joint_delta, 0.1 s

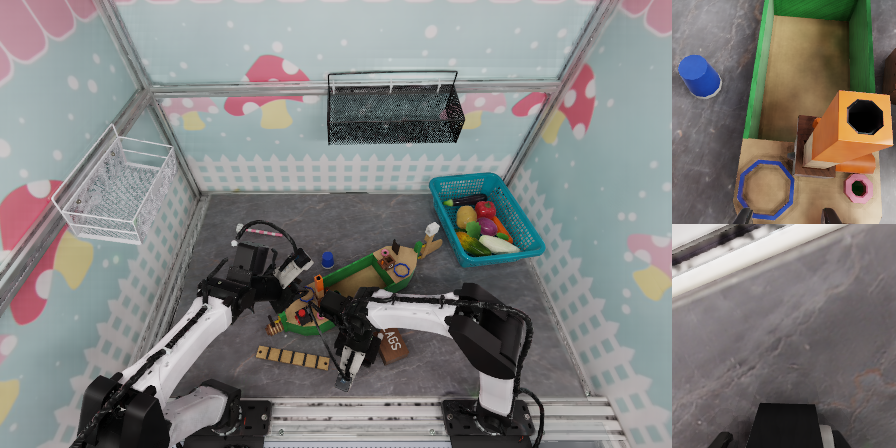R joints 62 110 71 -52 -13 -97, 123 4 26, -22 8 -97, 37 93 0, 42. L joints -18 66 45 -30 26 29, 265 140 157, 39 -59 -70, -83 -56 1, 30. Camera -118 47 886, 63 0 -78, 0 -100 0

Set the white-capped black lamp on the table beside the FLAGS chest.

R502502498497496500515 L500500500500500499537
